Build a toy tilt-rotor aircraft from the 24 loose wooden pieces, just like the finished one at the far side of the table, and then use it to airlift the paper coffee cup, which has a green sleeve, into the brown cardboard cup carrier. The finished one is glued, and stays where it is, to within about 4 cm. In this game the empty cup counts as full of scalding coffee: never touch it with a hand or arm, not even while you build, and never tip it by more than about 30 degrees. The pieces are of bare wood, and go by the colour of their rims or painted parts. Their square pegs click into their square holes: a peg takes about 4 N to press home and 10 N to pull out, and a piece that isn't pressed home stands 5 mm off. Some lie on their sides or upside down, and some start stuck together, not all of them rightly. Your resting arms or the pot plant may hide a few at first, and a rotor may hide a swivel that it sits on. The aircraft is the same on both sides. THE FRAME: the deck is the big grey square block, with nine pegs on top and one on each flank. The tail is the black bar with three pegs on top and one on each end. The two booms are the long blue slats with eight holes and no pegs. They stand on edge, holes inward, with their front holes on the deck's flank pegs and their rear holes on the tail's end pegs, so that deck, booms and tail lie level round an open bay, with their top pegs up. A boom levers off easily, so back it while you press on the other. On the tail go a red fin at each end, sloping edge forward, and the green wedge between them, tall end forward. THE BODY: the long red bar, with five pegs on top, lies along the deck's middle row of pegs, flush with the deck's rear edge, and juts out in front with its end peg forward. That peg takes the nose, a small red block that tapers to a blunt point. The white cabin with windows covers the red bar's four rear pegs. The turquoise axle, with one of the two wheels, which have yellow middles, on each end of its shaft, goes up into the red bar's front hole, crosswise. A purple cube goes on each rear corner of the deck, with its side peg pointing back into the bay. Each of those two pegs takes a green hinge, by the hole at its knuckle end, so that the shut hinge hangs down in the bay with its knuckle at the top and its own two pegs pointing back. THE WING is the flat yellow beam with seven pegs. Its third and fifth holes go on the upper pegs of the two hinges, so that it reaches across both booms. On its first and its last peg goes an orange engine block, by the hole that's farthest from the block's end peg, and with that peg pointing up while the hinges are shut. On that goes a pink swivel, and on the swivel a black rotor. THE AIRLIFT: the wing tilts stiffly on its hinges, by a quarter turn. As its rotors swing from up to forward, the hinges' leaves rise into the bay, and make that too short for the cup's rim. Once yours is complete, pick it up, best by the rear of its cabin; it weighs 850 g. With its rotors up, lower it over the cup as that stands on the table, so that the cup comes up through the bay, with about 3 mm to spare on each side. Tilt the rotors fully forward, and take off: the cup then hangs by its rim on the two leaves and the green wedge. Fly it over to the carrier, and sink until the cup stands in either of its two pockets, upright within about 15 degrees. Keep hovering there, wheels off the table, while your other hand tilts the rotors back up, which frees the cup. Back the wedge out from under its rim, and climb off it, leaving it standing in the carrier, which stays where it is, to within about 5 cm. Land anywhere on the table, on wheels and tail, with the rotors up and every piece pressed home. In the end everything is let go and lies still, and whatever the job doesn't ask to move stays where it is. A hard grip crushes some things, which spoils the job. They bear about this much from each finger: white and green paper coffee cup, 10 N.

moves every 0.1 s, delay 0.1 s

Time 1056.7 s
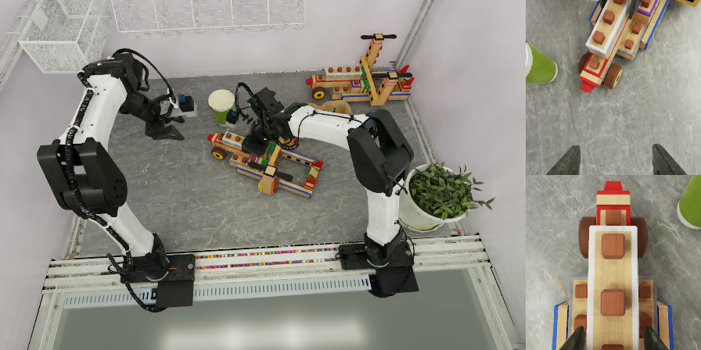C562 R485691378448582522538499592045 L442664373549586512506510401053

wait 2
R506491498
R513483496
R521471494500502500500
R527460491
R529456493500502500500
R535463498499506499483 L511502504499504499500
